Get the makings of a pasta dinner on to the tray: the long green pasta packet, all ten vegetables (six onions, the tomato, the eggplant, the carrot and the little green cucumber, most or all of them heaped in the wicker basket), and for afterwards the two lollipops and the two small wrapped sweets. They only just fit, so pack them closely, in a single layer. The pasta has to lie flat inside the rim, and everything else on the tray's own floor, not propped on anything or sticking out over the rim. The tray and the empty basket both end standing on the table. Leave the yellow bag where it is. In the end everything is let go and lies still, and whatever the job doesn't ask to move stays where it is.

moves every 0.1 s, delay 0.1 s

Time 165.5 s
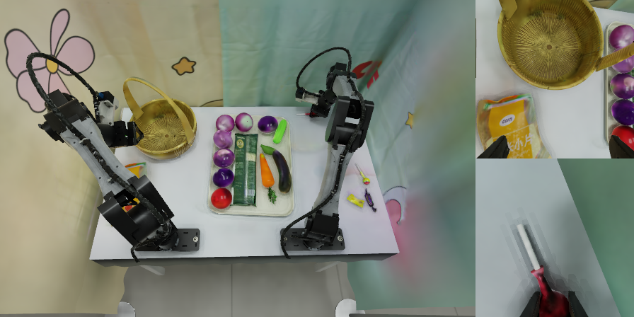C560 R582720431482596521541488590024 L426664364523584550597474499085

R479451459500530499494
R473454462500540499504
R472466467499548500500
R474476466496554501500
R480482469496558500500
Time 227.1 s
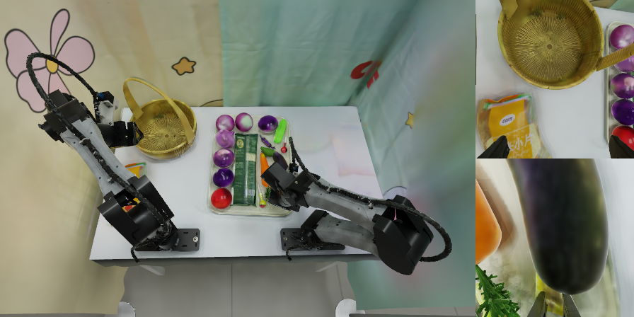C560 R541720337497596526595511471015 L426664364523584550597474499084

R499504486496500500492
R499504489496501500495
R499502494
R500501496
R500501497
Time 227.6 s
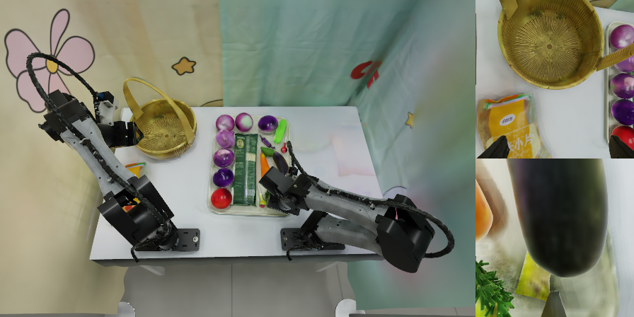C560 R541721334498597524595509471000 L426664364523584550597474499084

R499500497499500501535
R499500497499500501535
R499493498499500501522
R499487499
R498474502
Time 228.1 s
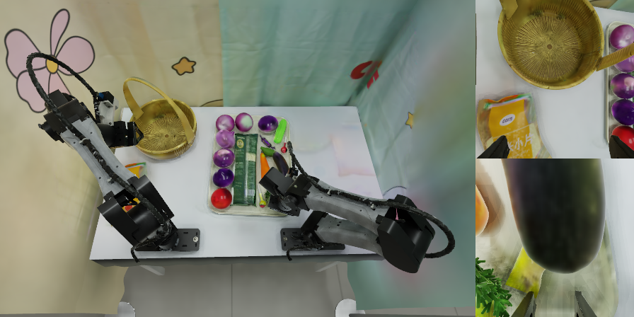C560 R541721333498597523595509470035 L426664364523584550597474499084

R495463506
R494461507
R497465505
R501479501
R503488500
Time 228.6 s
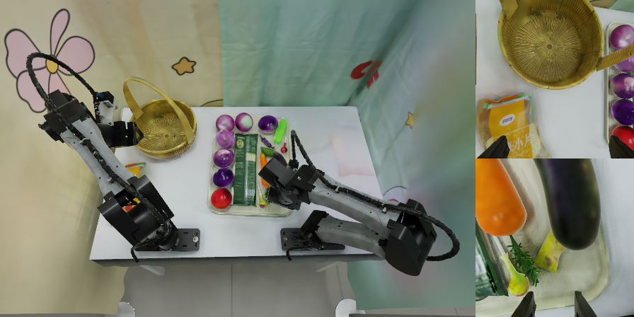C560 R539709335496597523595511470035 L426664364523584550597474499084

R502494500
R500494502
R498494503
R497493504
R497494504
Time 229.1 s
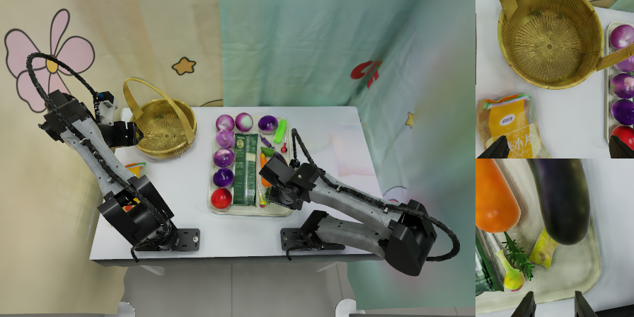C560 R540708334498598522595508470035 L426664364523584550597474499084

R497495503
R499498502
hold
hold
hold
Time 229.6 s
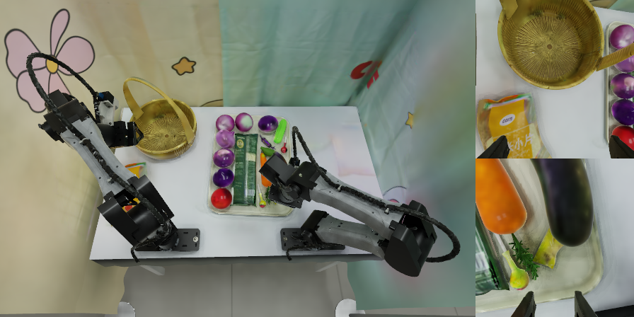C560 R540707335497597523595509471035 L426664364523584550597474499084

hold
R499501504497492502494
R498502508494485503494
R497504514490473506488
R492506517487462508488
R489509514489463508488
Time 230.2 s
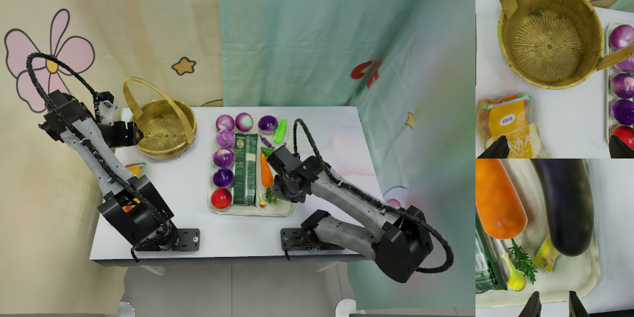C560 R542707338492599515597511479023 L426664364523584550597474499084

R487510509492467508489
R488511503497477507491
R490510503500486506493
R493512502501493504495
R495516500500496503500
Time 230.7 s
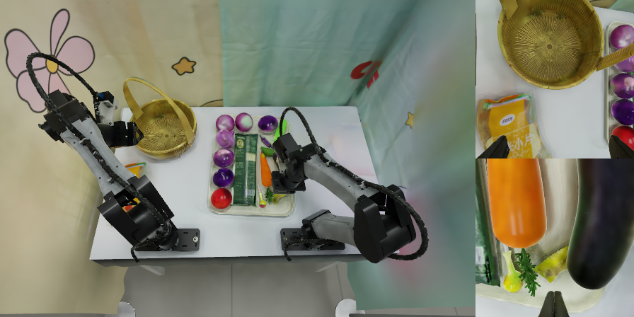C560 R539711341485599502599515506001 L426664364523584550597474499084

R498519497
R499519496
R499514497
R499511497
R499508497
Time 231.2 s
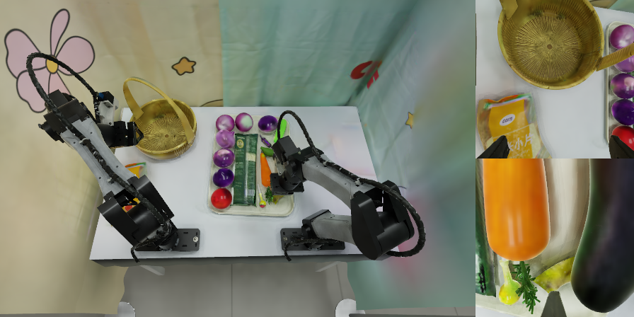C560 R539715342483599503598516509000 L426664364523584550597474499084

R500508496
R501508495
R501508494
R500507495
R500504497
